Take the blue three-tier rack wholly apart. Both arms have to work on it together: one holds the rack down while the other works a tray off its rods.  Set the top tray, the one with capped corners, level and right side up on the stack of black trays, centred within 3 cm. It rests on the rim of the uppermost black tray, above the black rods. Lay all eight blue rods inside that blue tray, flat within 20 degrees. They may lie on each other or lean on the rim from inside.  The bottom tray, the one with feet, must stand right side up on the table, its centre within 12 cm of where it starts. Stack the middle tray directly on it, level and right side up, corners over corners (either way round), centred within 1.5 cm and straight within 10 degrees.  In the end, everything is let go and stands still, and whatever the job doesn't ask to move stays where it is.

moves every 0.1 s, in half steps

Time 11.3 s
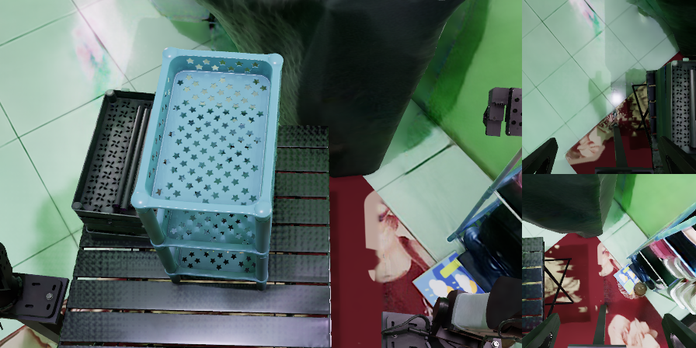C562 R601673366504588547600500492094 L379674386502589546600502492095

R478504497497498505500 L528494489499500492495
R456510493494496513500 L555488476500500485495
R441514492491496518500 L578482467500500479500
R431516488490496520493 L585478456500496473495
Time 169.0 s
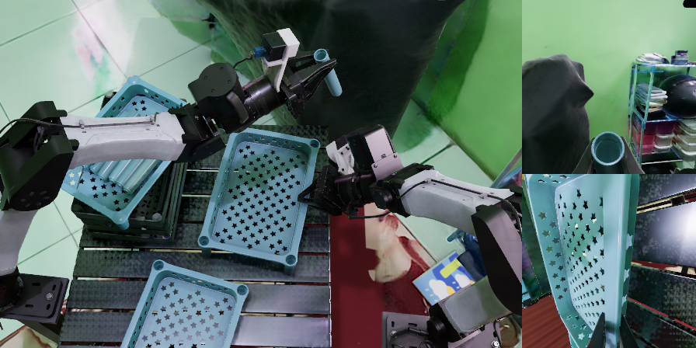C562 R522735361429569515568572486011 L531671393587481546547499412020

R553576443469504468490 L513564502492500515490
R553576443469504468490 L504514499
R553576443469504468490 L497484497
R553576443469504468490 L499478496
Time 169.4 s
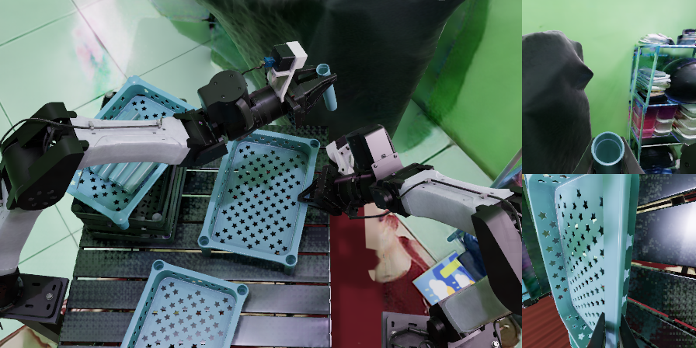C562 R522735361429569515568572486011 L532679393587488547547499412020

R553576443469504468490 L497480497
R553576443469504468490 L497480497
R553576443469504468490 L499480496
R553576443469504468490 L499480496
R553576443469504468490 L499480496
R553576443469504468490 L499482496
R553576443469504468490 L499484496
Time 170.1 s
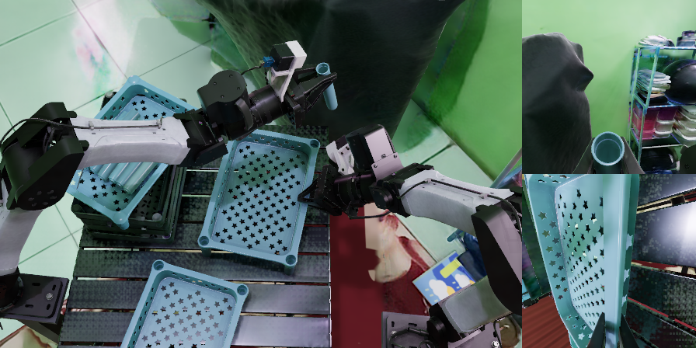C562 R522735361429569515568572486011 L532678393587487547547499412020

R553576443469504468490 L499486496
R553576443469504468490 L499488498
R553576443469504468490 L499488498
R553576443469504468490 L497488499
R553576443469504468490 L497490499
R553576443469504468490 L468494500490498509490
R553576443469504468490 L439500501480496521490
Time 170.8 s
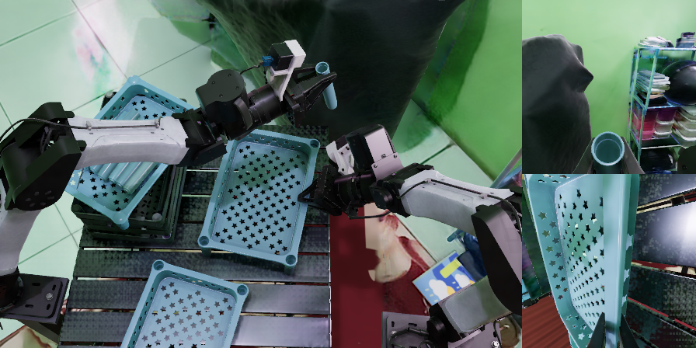C562 R522735361429569515568572486011 L531677393587487547547499412020

R553576443469504468490 L442506502480496521490
R553576443469504468490 L432520505474494525490
R553576443469504468490 L425554516467490534490
R553576443469504468490 L440586521466490538490
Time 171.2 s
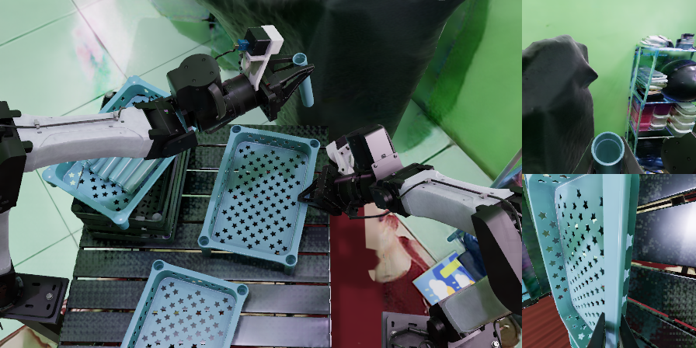C562 R522735361429569515568572486011 L521669390587495549548497413020

R553576443469504468490 L431584522462490539490
R553576443469504468490 L423580516461490542490
R553576443469504468490 L435576512465492536490
R553576443469504468490 L426568511464492537490
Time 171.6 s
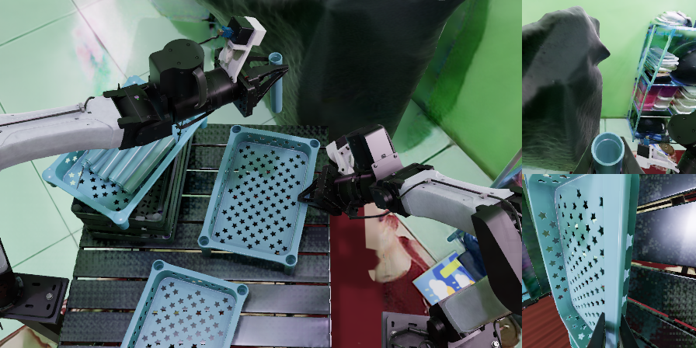C562 R522735361429569515568572486011 L511672392584514552553493416020

R553576443469504468490 L418572507460490540490
R553576443469504468490 L433576507465492536490
R553576443469504468490 L424566505464492537490
R553576443469504468490 L419562503460492538490
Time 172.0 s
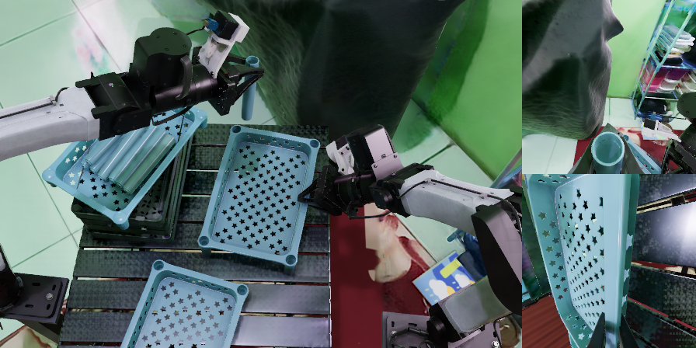C562 R522735361429569515568572486011 L499677393578535553559491420020

R553576443469504468490 L434554502466494532490
R553576443469504468490 L425544501464492532490
R553576443469504468490 L417546495460492534490
R553576443469504468490 L430544497465494530490
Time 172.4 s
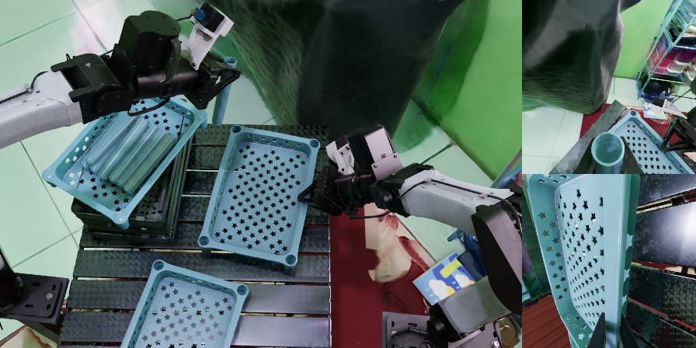C562 R522735361429569515568572486011 L491679393571549551563489423020

R553576443469504468490 L418546495464492531490
R553576443469504468490 L413550490461492536490
R553576443469504468490 L428546492465494530490
R553576443469504468490 L420544492464492532490
